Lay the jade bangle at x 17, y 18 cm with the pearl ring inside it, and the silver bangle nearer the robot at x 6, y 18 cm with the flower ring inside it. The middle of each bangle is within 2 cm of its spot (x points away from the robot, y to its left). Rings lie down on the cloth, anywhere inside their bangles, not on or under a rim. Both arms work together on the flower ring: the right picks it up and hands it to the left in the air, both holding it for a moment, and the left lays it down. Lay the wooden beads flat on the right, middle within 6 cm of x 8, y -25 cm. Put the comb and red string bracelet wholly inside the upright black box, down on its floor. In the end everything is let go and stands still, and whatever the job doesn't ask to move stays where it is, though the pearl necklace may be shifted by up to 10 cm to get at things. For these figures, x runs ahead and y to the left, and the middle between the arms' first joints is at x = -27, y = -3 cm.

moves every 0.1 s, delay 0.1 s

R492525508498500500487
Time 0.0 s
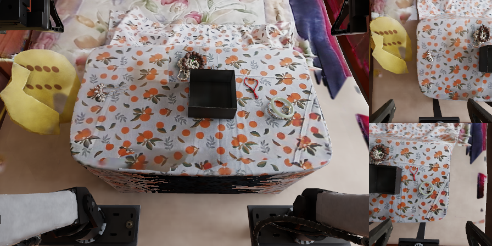C563 R573568325499592539600500502094 L433564324505590544600496497093

R484550516496499500487
R478570523495499500479
R479569531498500500485
R480564538502502499478
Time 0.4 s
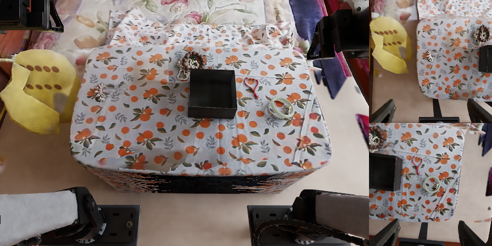C563 R566589326496596527600502506068 L433564324505590544600496497093

R480565541503502499486
R479567541502502500479
R479568541502502500486
R479568542502502500479
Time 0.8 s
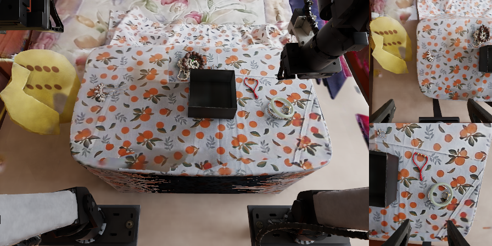C563 R559613334496598521600503507041 L433564324505590544600496497093

R477569541502502500486
R482554535503502500487
R486539529504502500493
R493517521506502500500
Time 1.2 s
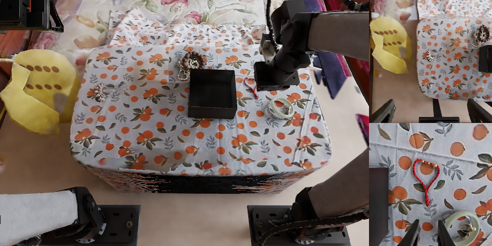C563 R553633343496598517600503507022 L433564324505590544600496497093

R496506514505502500500
R499502507503501500500
R499503503
R499503501
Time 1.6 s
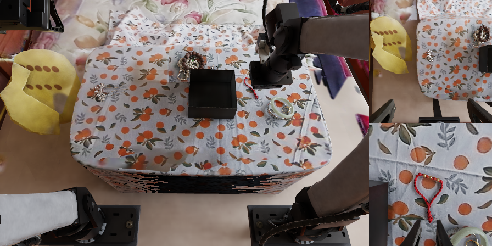C563 R552634346495598521600503506021 L433564324505590544600496497093

R499503501
R500503500
R500503499
R500502499
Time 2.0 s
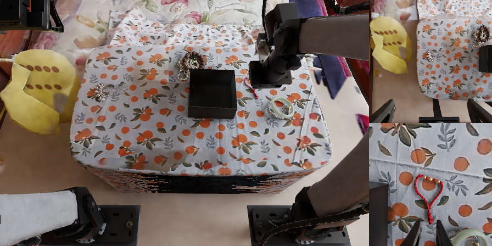C563 R552635346496598521600503506021 L433564324505590544600496497093

hold
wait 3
R499504504 L502521508499512502495
R499508509499499499500 L504542515498525504495
R499514506496499499500 L506559521497535505493
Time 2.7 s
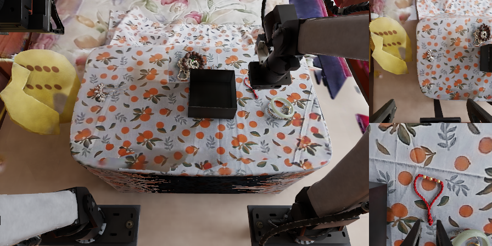C563 R552637346496598520600503506021 L433571325507591541599497490089

R499515504496499499500 L507559526499541506495
R499510505497499499500 L507557531502543506492
R499506506 L507558533502545506495
R499502507 L508558532502545505492
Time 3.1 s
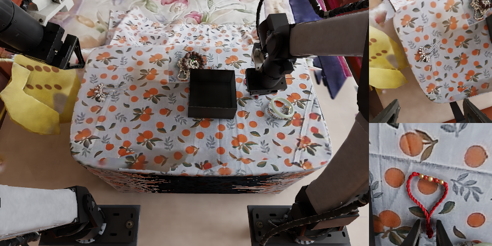C563 R551642346497599514600502506021 L434592332516594529588499453080

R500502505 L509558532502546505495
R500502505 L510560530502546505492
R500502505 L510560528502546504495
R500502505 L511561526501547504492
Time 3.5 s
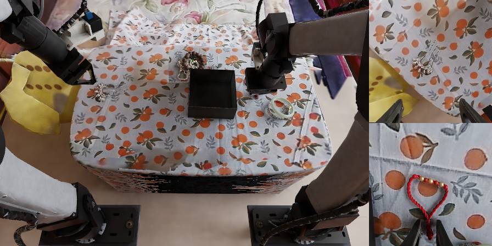C563 R551642346497599515600502506021 L435612342521596518561501421070

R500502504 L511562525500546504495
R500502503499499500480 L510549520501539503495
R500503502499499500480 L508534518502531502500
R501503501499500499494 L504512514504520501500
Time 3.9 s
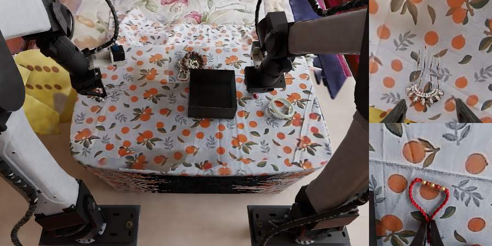C563 R551642347497599515600502506006 L438632349523597506526499404063

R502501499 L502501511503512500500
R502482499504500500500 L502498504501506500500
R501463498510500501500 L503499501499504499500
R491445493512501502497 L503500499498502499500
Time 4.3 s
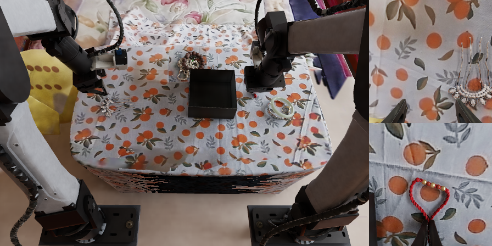C563 R551641347497599516600502506005 L438632352522597508518504402063

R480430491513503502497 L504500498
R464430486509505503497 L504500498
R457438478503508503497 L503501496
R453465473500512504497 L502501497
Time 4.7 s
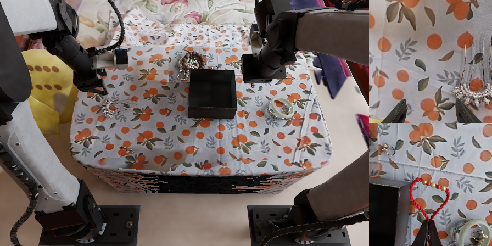C563 R540623345494596528600504507005 L438632352522597507516503401063

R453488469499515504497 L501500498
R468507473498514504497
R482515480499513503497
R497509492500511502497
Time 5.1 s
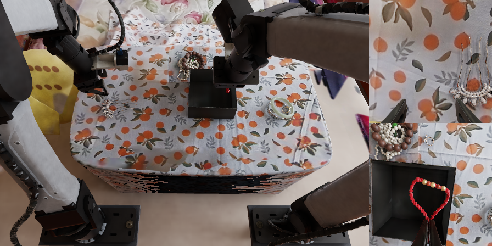C563 R525623336493597525600507500005 L438632352523597506516502401063

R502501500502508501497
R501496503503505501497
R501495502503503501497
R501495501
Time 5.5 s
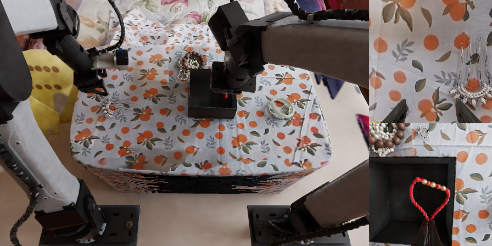C563 R525625336494596526599508494005 L438632352523597506516502401063

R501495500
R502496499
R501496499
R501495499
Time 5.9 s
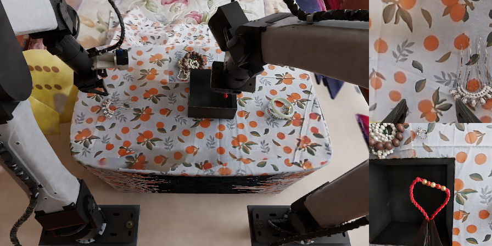C563 R526625336495596526599507492004 L438632352523597506516502401063

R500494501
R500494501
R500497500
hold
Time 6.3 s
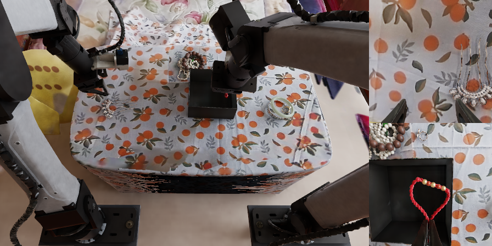C563 R526624336494596527599508492004 L438632352523597506516502401063

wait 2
R498508502497499498497 L507500488501499500500
R495516505495499497497 L514499477502498499500
R496528503492499496497 L519499465502497499500
R498536501489499494497 L522492465504496500500
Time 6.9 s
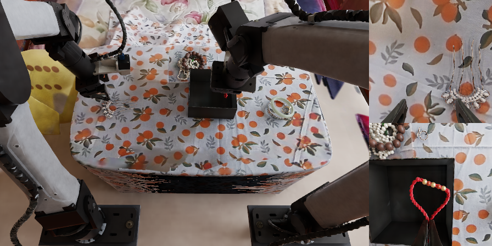C563 R525627336496597525600506493004 L441634345524597503517499401063

R499537500489499494497 L517490476506495500500
R498534502490500495497 L512492484505495500500
R498526503493500496497 L506503495501495500500
R498520503494500497497 L502512502497495499500
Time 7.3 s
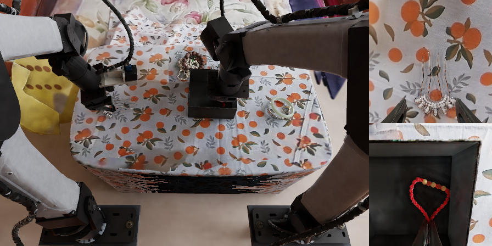C563 R525637335501599514600500492004 L446632338524597508520503402063

R498512503497499498497 L501517500495496499500
R498507504 L501520497494497499500
R498505502 L501513498496498500500
R498505502 L501509500
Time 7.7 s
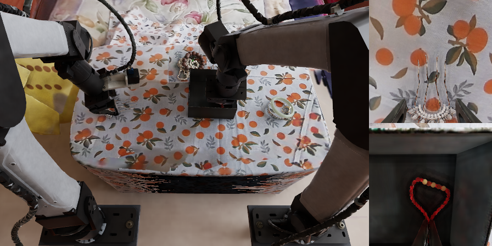C563 R525639336502599512600499492004 L446638338525597502523496403063

R498505502 L501505500
R499505502 L500503501
R499505502498500499514
R500504501498500500511
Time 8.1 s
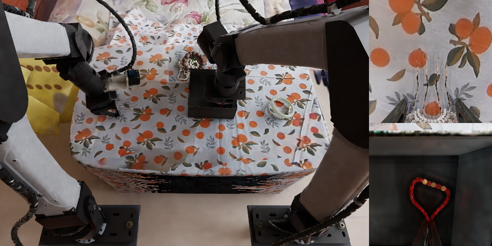C563 R525640336503599512600498493006 L446639338525597501523496403063

R500482500499500500508
R501460498
R506444498500503500500 L500502500499499500474
R511434495501505501500 L500502500499500500474
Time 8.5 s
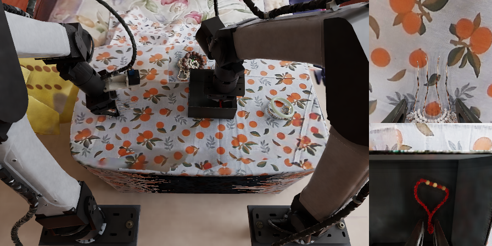C563 R524633338503599512600498493015 L446639338525597502523496403051

R533445490502518500519 L501501498499500500486
R553462485502530500519 L501501497498500500492
R569484483502540500527 L501482497506500501492
R571499482503544500517 L500463497513500502492
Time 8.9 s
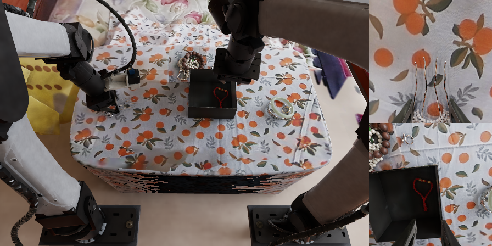C563 R534619338504598517596502471041 L446638339525597502524496403046

R566515483504545500525 L512448498517503502490
R561523488506545501517 L523440502519505502490
R558528494509545501525 L545456503511510501490
R558529497511545501517 L559474500503512501490
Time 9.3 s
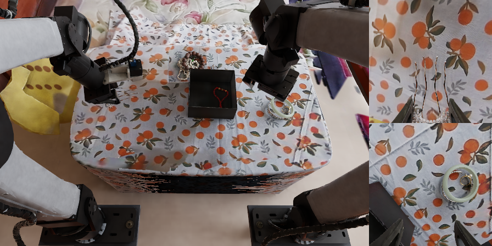C563 R554627333512598513574500433073 L454623339525595518517514402046

R546521501512537501515 L566482503499513501490
R535514503511530501507 L566483506498512501490
R519506505509518500500 L564483508498511501490
R510502504507511500500 L564484507498510502490
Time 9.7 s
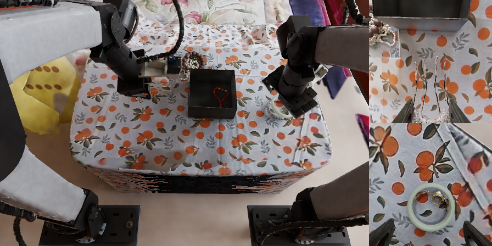C563 R566633333516597516549507413088 L479618340527596510497511401046

R505501500504506500500 L565485506498511502490
R505501497502504499500 L565487506497511502490
R505501496501503499500 L564493506497512502490
R505501495500503499500 L562498505497512502490
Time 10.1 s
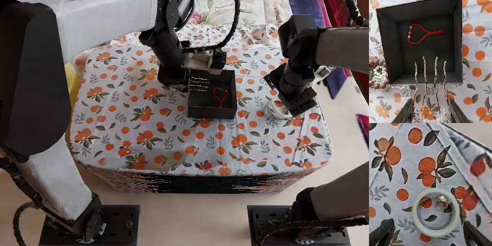C563 R566633334516597519546509412088 L504615343528596503481508402046

R504500496 L540509502498508501490
R503498498 L519517501499503501490
R502498499 L502512500
R501498499 L496506503
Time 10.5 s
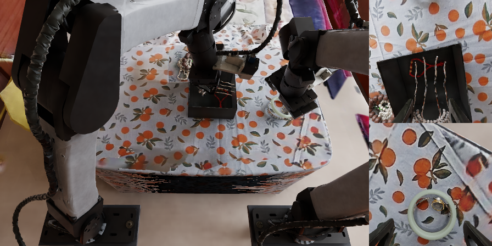C563 R567634334517597518544509411088 L516620342526596498473505404046

L497502504
L497501504
L496500504
L496500503
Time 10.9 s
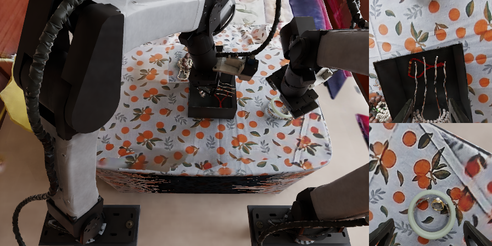C563 R567633334517597519544509411088 L516620342527596498473506404046

L496500503
L497499503
L498498503
L499497502
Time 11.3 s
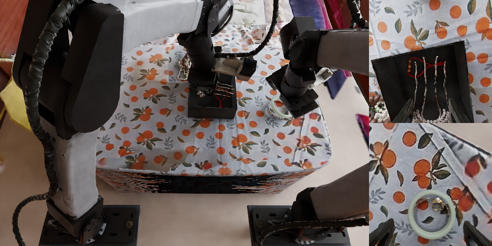C563 R567633334517597519544509411088 L516621343527596498474506404046

L500497501
L500497500
L500497500
L500497500
L500498500
L500497500
L500498500
L500498500
L500498500
R500508504497499500500 L500507499498500501490
R501517507494498500500 L499517499496500503490
R501522505491498499500 L500526499494500504490
R500524501491498499500 L500535500492500505490
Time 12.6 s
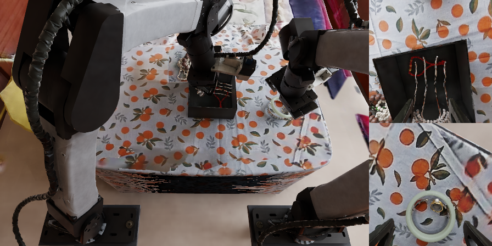C563 R567637334518597514544505410088 L515622343526597498474505404046

R499515500494498500500 L500542500491500506490
R499508502497498500500 L501541501492500506490
R499505503 L501532502494500504490
R499504503 L502525503496500503490
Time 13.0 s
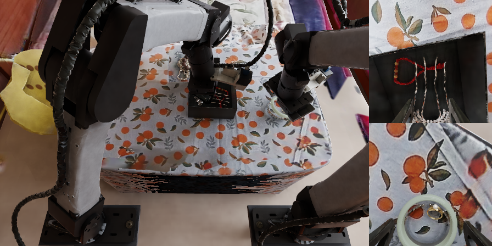C563 R567639333518598510545501411088 L515633342520597490474496404046

R499504503 L503516503497500502490
R499505503 L503512503
R499504503499498500477 L502510503
R499502502500499500477 L501510501
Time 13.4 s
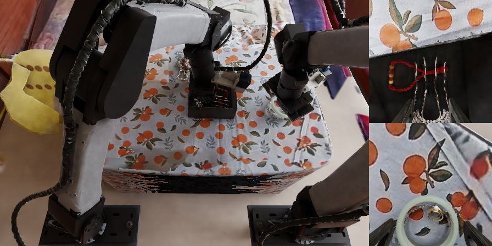C563 R568641333518598509546500411078 L515635343520597489474495404046

R499500502500499500487 L501510501
R499500502501500500491 L501510501
R499500502501500500492 L501509500498500501514
R500500501501500500492 L500505499499500500511
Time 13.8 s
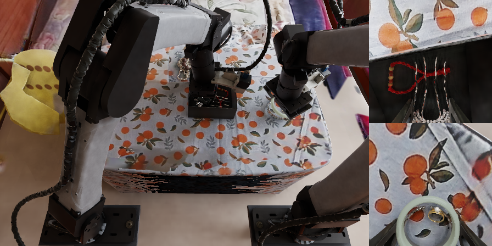C563 R568641333518598509546499411074 L515636343519597489474494404048

R500479501509500501490 L499482499499500500507
R500458501517500501490 L500458499
R500460500516500501490 L497438498
R500472500511500501490 L492427495500498500500
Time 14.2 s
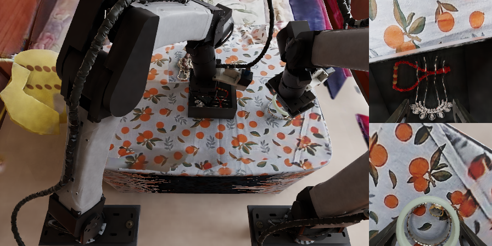C563 R567632334517596521546511412074 L517630345519597489474494404056

R493475499510498501490 L462439482499488501500
R487466498514496500490 L436453473499479502500
R464462505514485499490 L416468466498471502493
R442467513512475497490 L415477470499469502493
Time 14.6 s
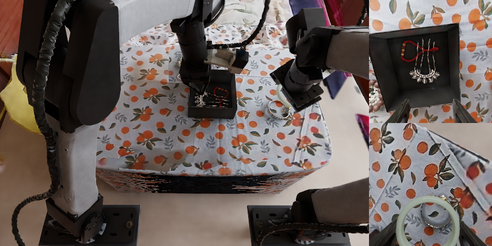C563 R564622336516593534550522416074 L500615339520598490490492401053

R429481517506469495490 L420482474501468502492
R427486520504467493490 L424484475503469502500
R429487524504468493490 L423485475503469502494
R428488525505467493490 L423485475503469502500
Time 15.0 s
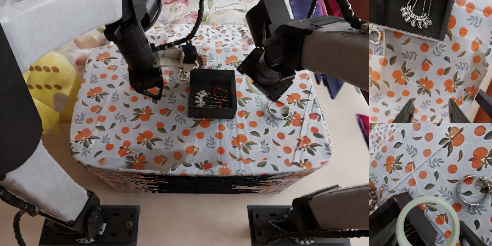C563 R539618340506591541578522441074 L473610330520598497525492404044

R427491525506467493490 L422486473502470502495
R426493525506466493490 L422488470500471502500
R424497526507465493490 L423489467499472502494
R423499527507465494490 L424489466499473502500
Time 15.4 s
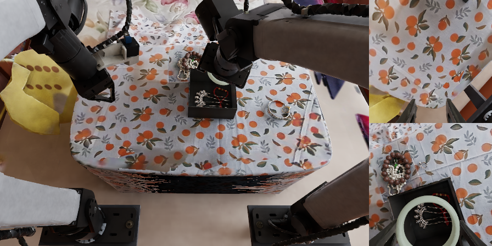C563 R516618346497590543595516473074 L444606323518598507560495420038

R422503527507464495490 L426490464499474502494
R420506526506463496490 L427490464499475502500
R418508525506462497490 L444492470499482502500
R417509523506462497490 L460491478500489502500
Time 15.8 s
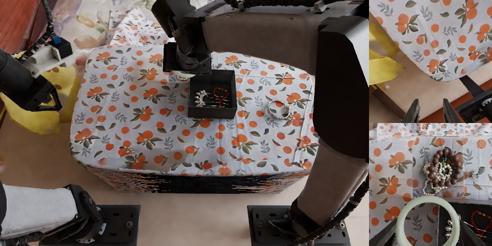C563 R493622354488589543599509508074 L418603312513599511584494446032

R416509521505461497490 L482492489500497502500
R415509520505461497490 L495495495
R418513518504461496490 L501498497
R422519514503460494490 L501498497
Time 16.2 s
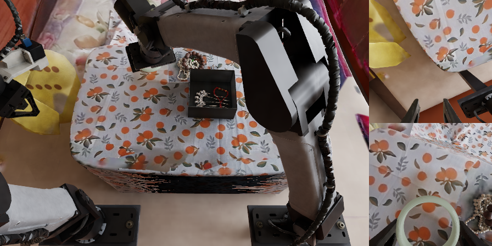C563 R467626364476588542590504544074 L414602310512599511586495449032

R447526505501471495490 L501497498
R471532496499481496490 L501497498
R492524490497490497490 L501497498
R495512494498495500490 L501498499
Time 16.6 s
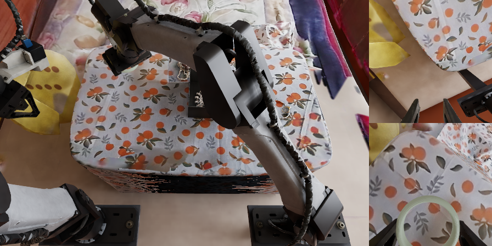C563 R455634366471588537577499563074 L414602309512599510585495448032

R496506495499497501490 L500498499
R496506496499498501490 L500498500
R496506496 L500498500
R495504496499498502490 L500498500
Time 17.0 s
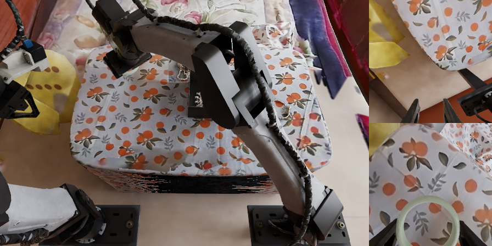C563 R455634366472589537577498564074 L414602309512599510585495447032

R495504497
R496502498
R496499500
R497498500
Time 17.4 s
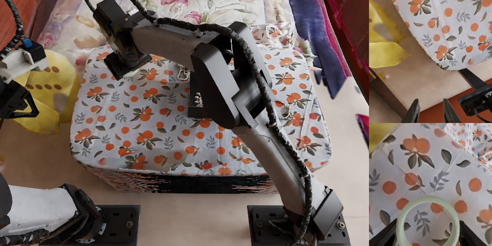C563 R455636365470589535576500565074 L414601309512599511585496447032

R498498500
hold
hold
hold
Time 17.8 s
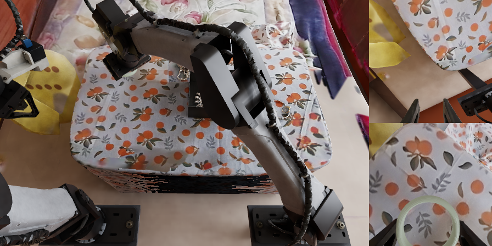C563 R454636365470588536576500565074 L414601309512599511585496447032

hold
R498507501
R496514502499500499490
R497520502498500498490
R498524500497500497490
R500516500498500498490
R500505500
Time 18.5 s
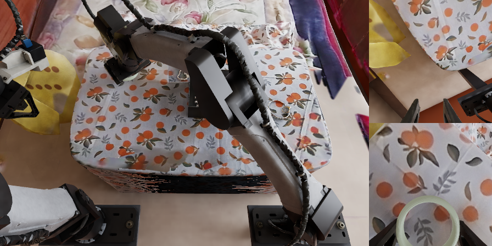C563 R454642365471590534576500565074 L414601309512599511585496447032

hold
R499502500
R500502500
R500502500
R499502500500500499514
R500502500500500499512
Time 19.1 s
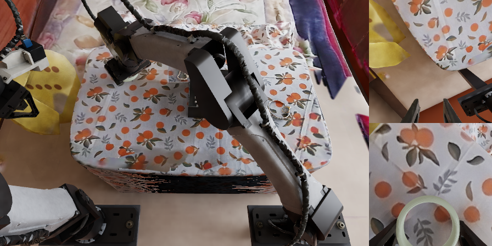C563 R453641366471590534576500565076 L414601309512599511585496447032

R500482500502500502508
R501462499503500504500
R502442499506500506500
R502422500508500509500
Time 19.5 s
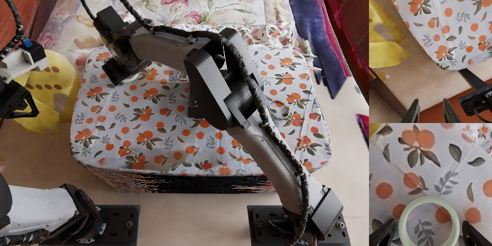C563 R453640365470589534575500566085 L414601309512599511585496447032

R521420495507502507500
R540429490504503504500
R563451484499505499489
R575466486497507497489
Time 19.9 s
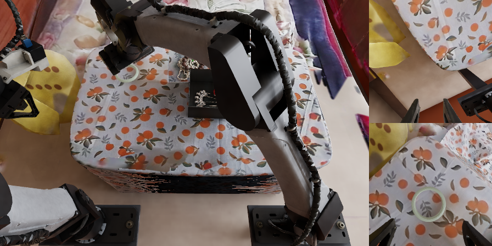C563 R461621361467587537576500565080 L414601309512599511585496447032

R583475486495508495482
R583478483495507494488
R581477480495506494482
R581478477494506493488
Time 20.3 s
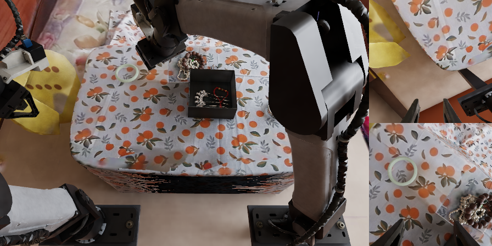C563 R486617357477591534581499558058 L414601309512599511585496447032

R582482475494505493482
R583488474493505493488
R584495471492505492493
R582499471492505492500
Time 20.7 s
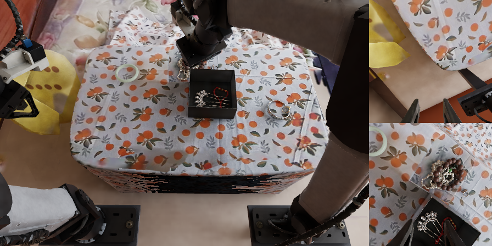C563 R511614351486594530585496552040 L414601309512599511585496447032

R580505470492505492500
R579509469492504492500
R578513469492504492500
R577516470492504492500
